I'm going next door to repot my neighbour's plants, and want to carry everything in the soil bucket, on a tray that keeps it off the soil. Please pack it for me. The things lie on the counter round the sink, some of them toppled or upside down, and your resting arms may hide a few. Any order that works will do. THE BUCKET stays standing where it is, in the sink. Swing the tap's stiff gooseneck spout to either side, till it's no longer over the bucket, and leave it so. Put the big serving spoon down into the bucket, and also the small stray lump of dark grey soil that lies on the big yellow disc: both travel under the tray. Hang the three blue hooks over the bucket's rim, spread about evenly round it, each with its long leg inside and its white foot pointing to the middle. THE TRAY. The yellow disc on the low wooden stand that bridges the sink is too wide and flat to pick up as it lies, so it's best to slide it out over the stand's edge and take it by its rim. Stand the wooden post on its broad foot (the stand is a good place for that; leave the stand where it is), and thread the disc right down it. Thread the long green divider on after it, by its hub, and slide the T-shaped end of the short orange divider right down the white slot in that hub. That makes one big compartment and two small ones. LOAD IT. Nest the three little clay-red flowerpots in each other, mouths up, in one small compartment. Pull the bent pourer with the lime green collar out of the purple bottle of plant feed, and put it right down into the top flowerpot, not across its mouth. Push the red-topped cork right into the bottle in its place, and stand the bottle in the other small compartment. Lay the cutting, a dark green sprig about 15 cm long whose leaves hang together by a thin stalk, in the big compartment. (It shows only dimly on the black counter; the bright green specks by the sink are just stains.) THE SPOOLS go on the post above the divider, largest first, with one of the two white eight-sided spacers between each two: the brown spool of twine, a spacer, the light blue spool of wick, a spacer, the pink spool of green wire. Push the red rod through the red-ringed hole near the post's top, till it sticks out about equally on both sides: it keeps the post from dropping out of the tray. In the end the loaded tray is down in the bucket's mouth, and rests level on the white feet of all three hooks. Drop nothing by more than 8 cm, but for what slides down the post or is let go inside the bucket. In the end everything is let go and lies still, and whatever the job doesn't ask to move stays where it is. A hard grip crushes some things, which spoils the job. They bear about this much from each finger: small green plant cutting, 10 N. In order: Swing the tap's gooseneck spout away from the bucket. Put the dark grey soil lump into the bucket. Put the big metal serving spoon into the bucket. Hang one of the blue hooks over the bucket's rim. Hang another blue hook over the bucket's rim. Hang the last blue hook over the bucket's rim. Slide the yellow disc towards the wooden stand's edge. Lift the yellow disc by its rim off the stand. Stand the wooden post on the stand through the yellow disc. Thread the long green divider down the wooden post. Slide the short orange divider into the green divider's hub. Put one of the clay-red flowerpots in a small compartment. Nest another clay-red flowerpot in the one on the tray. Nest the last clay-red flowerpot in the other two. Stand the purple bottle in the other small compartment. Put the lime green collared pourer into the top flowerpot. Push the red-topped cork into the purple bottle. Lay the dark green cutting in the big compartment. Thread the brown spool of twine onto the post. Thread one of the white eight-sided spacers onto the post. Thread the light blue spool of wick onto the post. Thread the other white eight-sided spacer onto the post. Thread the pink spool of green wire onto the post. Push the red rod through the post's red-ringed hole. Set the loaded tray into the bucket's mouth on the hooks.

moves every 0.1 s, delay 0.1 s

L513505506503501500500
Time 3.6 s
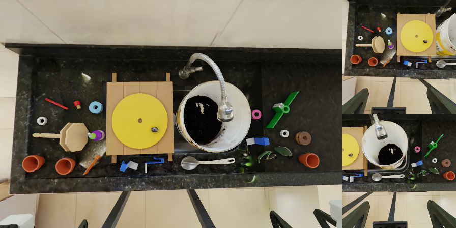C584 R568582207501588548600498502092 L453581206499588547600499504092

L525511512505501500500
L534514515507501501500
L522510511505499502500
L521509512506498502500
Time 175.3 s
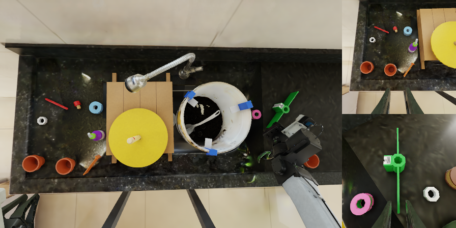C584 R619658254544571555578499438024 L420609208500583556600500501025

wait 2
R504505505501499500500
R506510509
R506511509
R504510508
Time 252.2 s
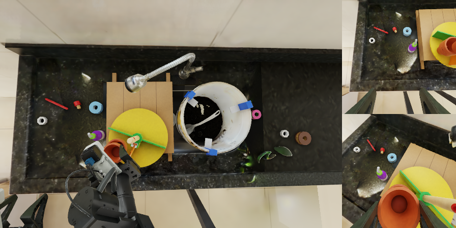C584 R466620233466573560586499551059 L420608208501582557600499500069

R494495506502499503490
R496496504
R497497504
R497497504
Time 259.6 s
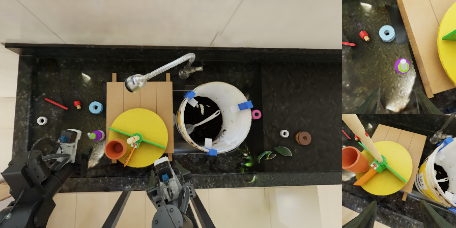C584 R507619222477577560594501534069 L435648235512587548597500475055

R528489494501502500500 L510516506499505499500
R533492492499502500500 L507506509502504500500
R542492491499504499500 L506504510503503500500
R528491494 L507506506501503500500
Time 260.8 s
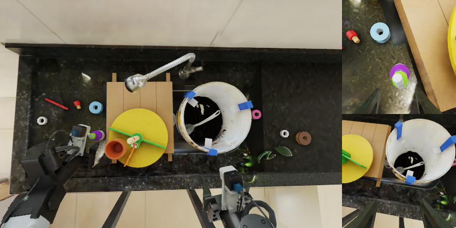C584 R542614216490580559599501516069 L436653238513587547596500472055

R523488495502499500500 L501499501
R527485495502500500500
R535480496503502499500
R524479498504500499500
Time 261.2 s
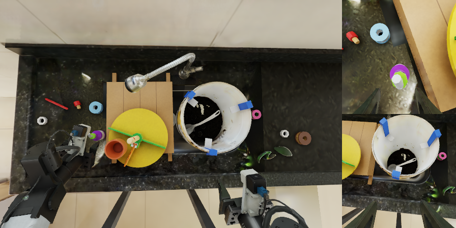C584 R553614214494581558599500510069 L437653238513587547596501471055

R525479499504499499500
R530479499503500500500
R535480499502501499500
R524481501503499499500
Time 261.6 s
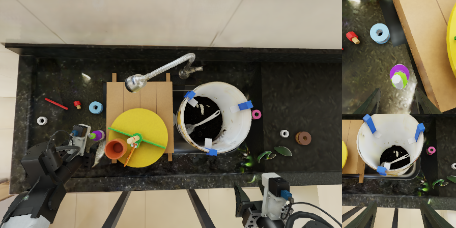C584 R564612211497582557600500504069 L437653238513587547596501471055

R519485501503498499500
R517488500502498500500
R517488501
R513487502502498499500
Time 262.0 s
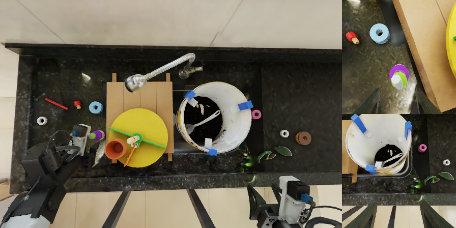C584 R572612210499583556600500502069 L437653238514587547596501471055

R510487502503498499500
R509487502503498499500
R508487502503498499500
R507487503502498500500
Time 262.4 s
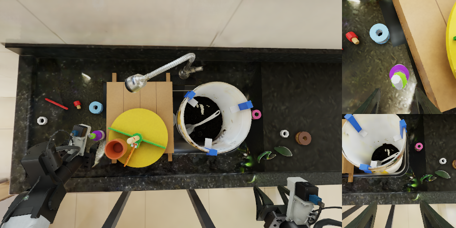C584 R575612209500583555600500501069 L437653238514587547596501471055

R507487503
R508487503503499500500
R505487503503498499500
R502487504503498499500
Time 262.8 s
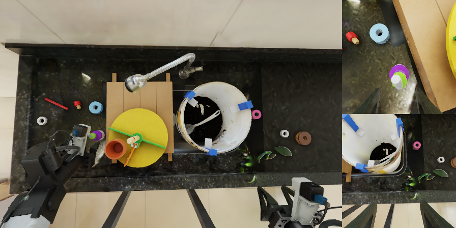C584 R578612209500584555600500500069 L437653238514587547596501471055

R500487504503498499500
R500487504503498500500
R500487504503498500500
R500487504503498500500
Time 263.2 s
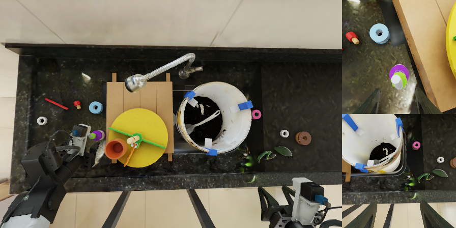C584 R578612209499584555600500501069 L437653238514587547596501471055

R499489503
R499494501
R500498500
R500499500
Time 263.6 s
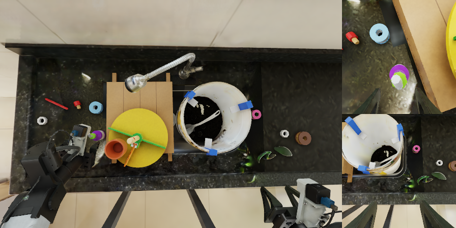C584 R578609210499582557600500502069 L437653238514587547596501471055

hold
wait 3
L501507505
L503513508
L503515507
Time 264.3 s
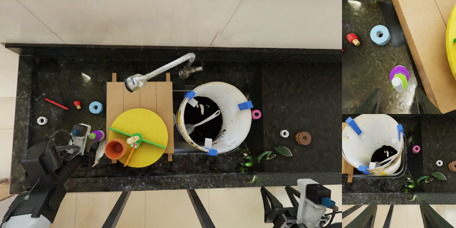C584 R578609210499582557600500502069 L437654240514586549596501471055

L502515504
L501511506
L501510506
L500510505
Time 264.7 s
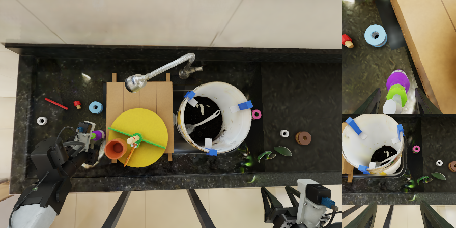C584 R578609210499582557600500502069 L438658241515586548595501469055

L500510505
L499510505
L500510504
L499508503
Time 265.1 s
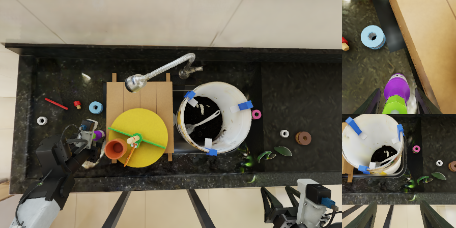C584 R578609210499582557600500502069 L439660243515586548595501469055

L498506502
L497503502
L497502501
L498502501
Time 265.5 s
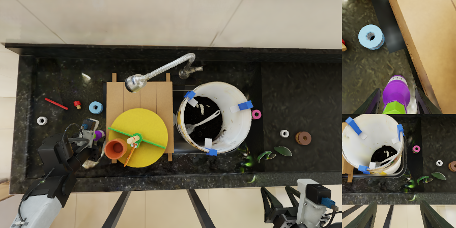C584 R578609210499582557600500502069 L439661243515587548595501469055

L498503500
L497503500
L498502500
hold
hold
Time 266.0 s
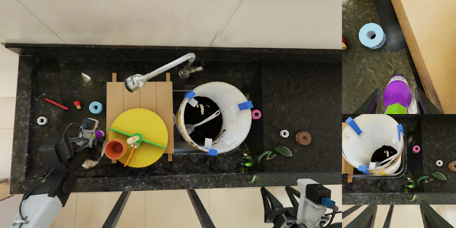C584 R578609210499582557600500502069 L439662243514587548596501471055

L499500500500500499460
L500500500500500499460
L500500500500501499464
L500500500500501499464
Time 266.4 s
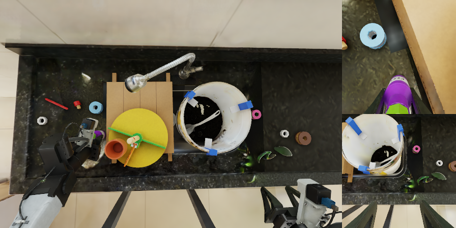C584 R578609210499582557600500502069 L439662243514587548596501471037

L500500500500501499464
hold
hold
hold
hold
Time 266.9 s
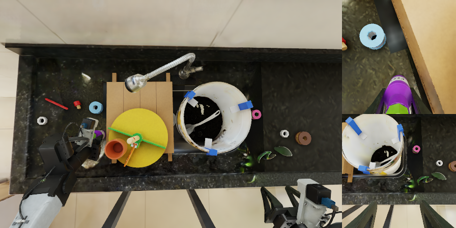C584 R578609210499582557600500502069 L439662243514587548596500471037

hold
hold
hold
hold
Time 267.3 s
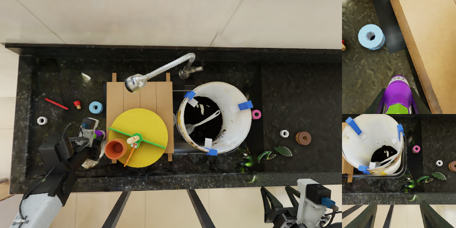C584 R578609210499582557600500502069 L439662243515587548595499470037

L499482498501500501490
L499464497
L500453482501502501490
L500444474503503501490
L500439467505504501490
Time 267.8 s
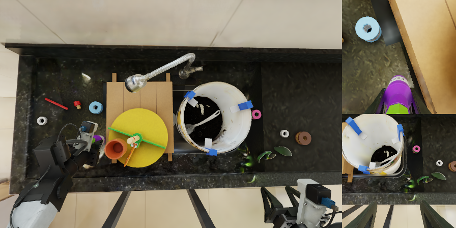C584 R578609210499582557600500502069 L440653237516589542595498469037

L500445458503504501490
L500444457504504501490
L500440461506504501490
L508440462506506501490
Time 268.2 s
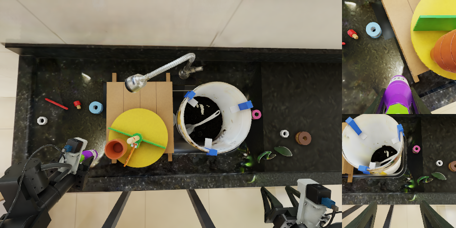C584 R578609210499582557600500502069 L440633224518589543594498465037

L517444461504508501490
L523455467504506502490
L527464474506503503490
L526475476504501503490
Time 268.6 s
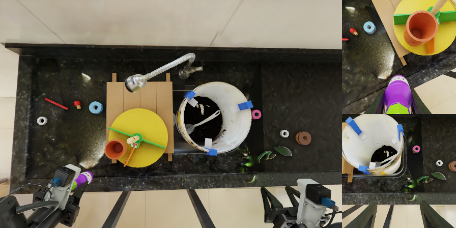C584 R578609210499582557600500502069 L447619211521588542590499457037

L528485482502498503490
L532492488502497502490
L536496491502497501490
L534498499502496500490
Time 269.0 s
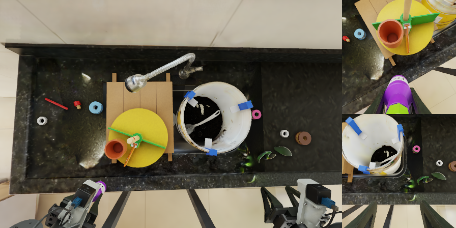C584 R578609210499582557600500502069 L460616206522588542588500452037

L533499508502496500490
L533501513501496500490
L525500514501495500490
L522499520503496499490
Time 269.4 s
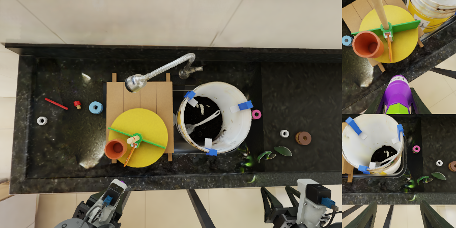C584 R578609210499582557600500502069 L472617208525588540586499449037

L523500526503497499490
L527503530502499499490
L520502521
L516500525502497500490
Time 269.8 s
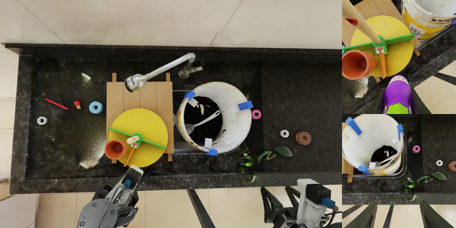C584 R578609210499582557600500502069 L481620216526588539586498448037

L515499532503497500490
L516501538503497500490
L510502526502497501490
L506507515502497501490
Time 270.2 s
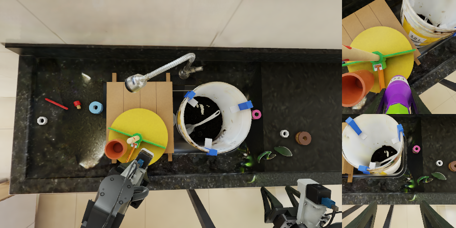C584 R578609210499582557600500502069 L486622225526588539586497449037

L503509509502498501490
L502513506501498502490
L500517502500498502490
L499516500500498502490
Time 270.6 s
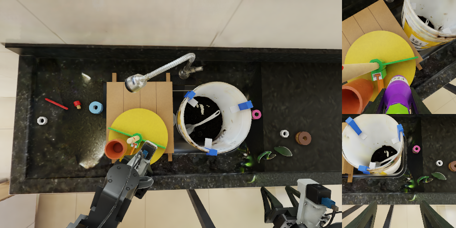C584 R578609210499582557600500502069 L487624229527587541586497449037

L498517497499498503490
L497519495498498503490
L497517495498498503490
L499514497499498502490
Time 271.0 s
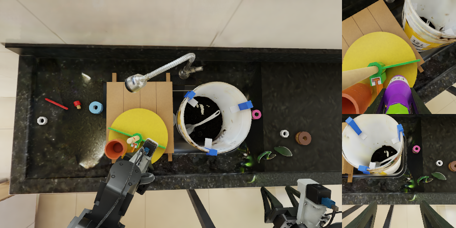C584 R578609210499582557600500502069 L487627229527587541586498449037

L500511501501498502490
L500511501501498501490
L499511498
L498510495499498502490
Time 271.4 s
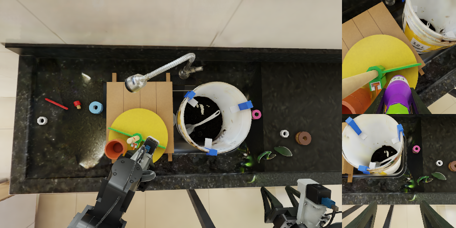C584 R578609210499582557600500502069 L488627231528586543586498449037

L497510494499498502490
L497510494499498502490
L497509494499498502490
L498508495499498502490
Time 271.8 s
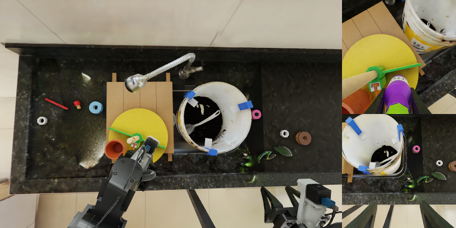C584 R578609210499582557600500502069 L488629231527586542586498449037

L498505496499498502490
L498502498
L498501499
hold
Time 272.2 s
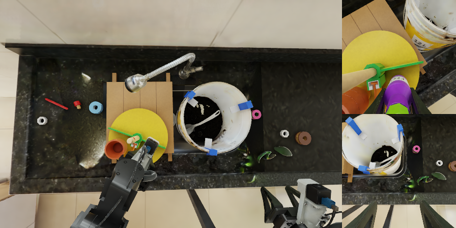C584 R578609210499582557600500502069 L488630230525587542587499450037

hold
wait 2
L501502499
L501505500
L500505500
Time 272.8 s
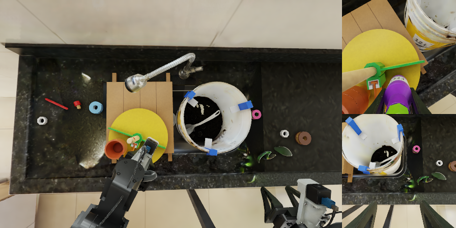C584 R578609210499582557600500502069 L488631230525587542587499450037

L500506500
L500508500
L500508500
L500509500500499501490
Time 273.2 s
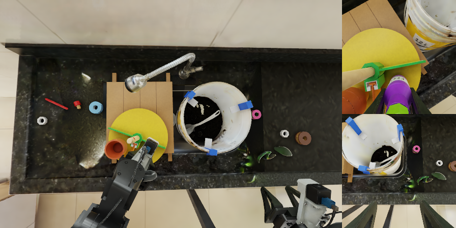C584 R578609210499582557600500502069 L488632230525587543587499450037

L500510500
L499510500
L499508500
L499506500
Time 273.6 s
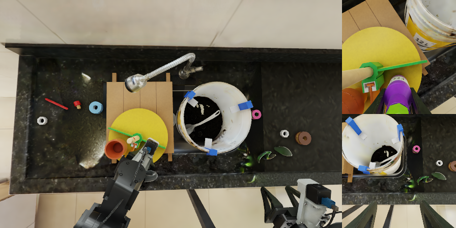C584 R578609210499582557600500502069 L488634230525587544587500451037

L499506501
L500505501
L500505501
L500504500
L500502500
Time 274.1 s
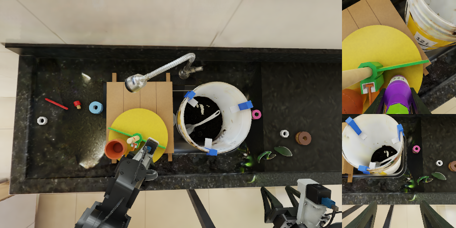C584 R578609210499582557600500502069 L488635230524587543587500451037

hold
L500501500500500500514
L500501500500500500510
L499501500499500500508
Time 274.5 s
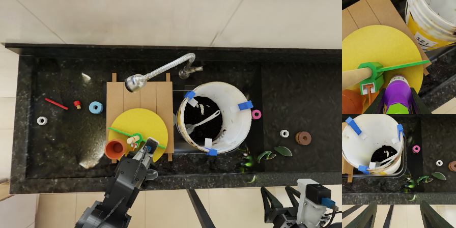C584 R578609210499582557600500502069 L488635230524587543587500451048

hold
hold
hold
hold
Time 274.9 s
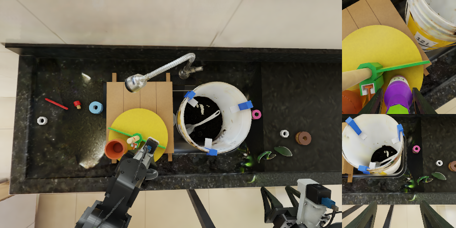C584 R578609210499582557600500502069 L488635230524587543587500451047

hold
hold
hold
L500498501
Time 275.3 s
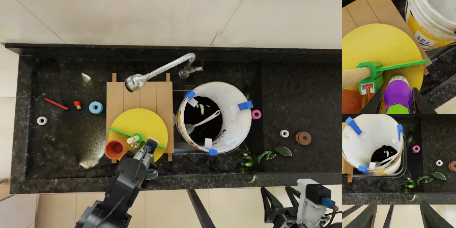C584 R578609210499582557600500502069 L487636229524588542587500451047

L500498501
L500498502
L501498502
L501498502
L501498502
L501497502
L501497502
L501497502
L501498501
L500499501
hold
L497485496502500499500
L494471491503500498500
